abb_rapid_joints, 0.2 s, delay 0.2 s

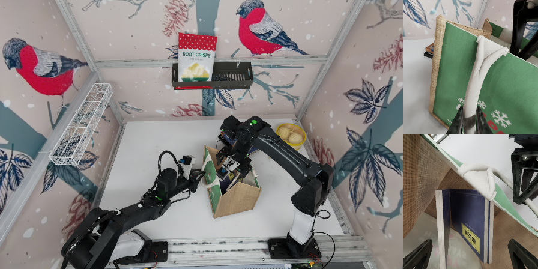R joints 39 106 111 -90 -16 -101, 251 -52 220, -12 26 -96, 65 75 12, 90. L joints -34 72 21 37 19 -13, 276 59 167, 59 -77 -25, -70 -64 30, 14. Camera -121 56 899, 64 0 -77, -2 -100 -2
T_ROB_R: MoveAbsJ [38.6,106.4,110.8,-89.9,-15.5,-101.4], vmax, fine, tool0;
T_ROB_R: g_MoveTo 90.3;
T_ROB_L: MoveAbsJ [-34.2,71.9,20.6,36.8,18.7,-13.3], vmax, fine, tool0;
T_ROB_L: g_MoveTo 13.9;

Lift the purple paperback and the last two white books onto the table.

T_ROB_R: MoveAbsJ [38.6,106.9,110.9,-90.6,-15.3,-101.9], vmax, fine, tool0;
T_ROB_R: g_MoveTo 92.0;
T_ROB_L: MoveAbsJ [-34.7,71.7,20.7,36.6,18.4,-13.5], vmax, fine, tool0;
T_ROB_L: g_MoveTo 10.1;
